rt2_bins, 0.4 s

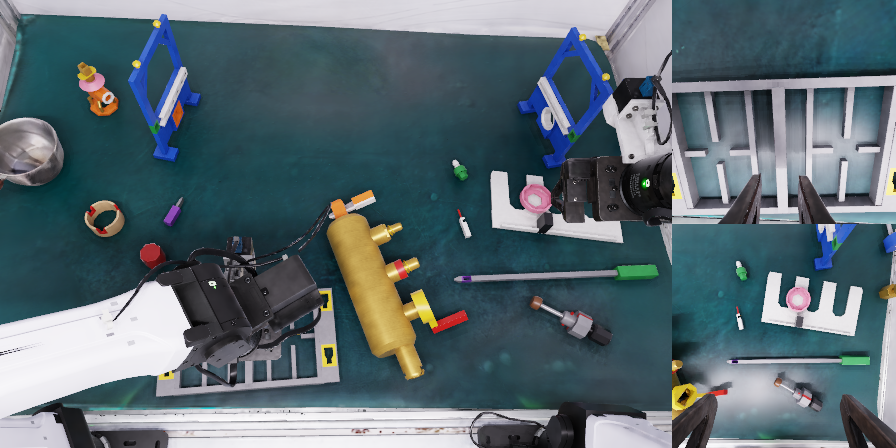R 271 -318 225, 40 0 -91, -1 -100 0, 93. L 151 108 56, 22 1 -98, 2 -100 -1, 24. Camera -14 21 724, 44 -5 -90, -2 -100 5

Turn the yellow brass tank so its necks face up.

0 128 128 128 128 128 128 0 121 127 128 126 126 131 190
